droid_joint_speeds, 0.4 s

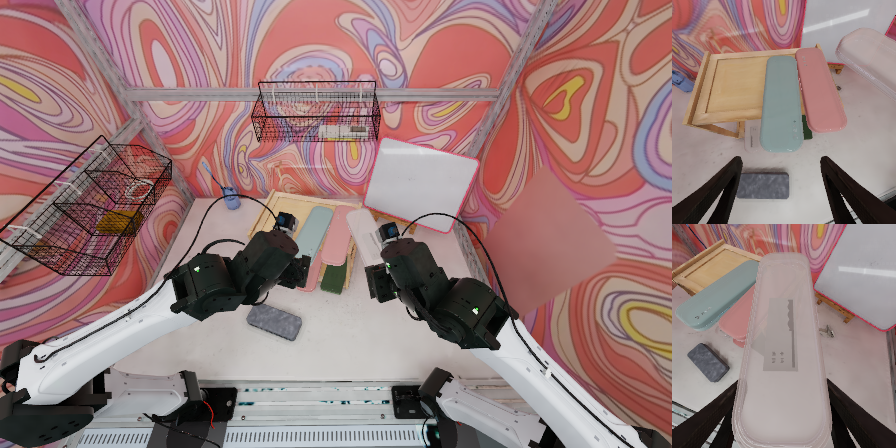R joints 42 58 72 -60 19 17, 231 -166 292, 71 21 -68, 29 -96 1, 69. L joints -58 80 86 -54 -29 -28, 263 44 293, 72 -24 -65, -32 -95 0, 80. Camera -50 -59 795, 63 0 -77, -1 -100 0

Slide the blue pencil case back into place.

[0.00, 0.00, 0.00, 0.00, 0.00, 0.00, 0.69, 0.00, 0.00, 0.00, 0.00, 0.00, 0.00, 0.15]
